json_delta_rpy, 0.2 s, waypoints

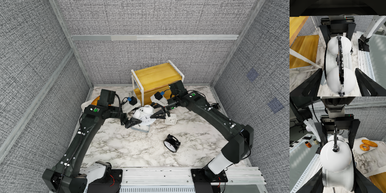R 247 38 308, -23 91 -35, 97 22 -7, 55. L 230 106 311, 18 -85 -49, -97 -23 4, 81. Camera -120 72 880, 64 0 -77, -1 -100 0

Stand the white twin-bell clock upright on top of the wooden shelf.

{"right": {"position": {"x": -2.0, "y": -0.6, "z": 4.1}, "rotation": {"roll": 0.4, "pitch": -0.6, "yaw": 0.4}, "grip": 0.15}, "left": {"position": {"x": -2.2, "y": 1.8, "z": -4.8}, "rotation": {"roll": 0.4, "pitch": 1.0, "yaw": 0.1}}}
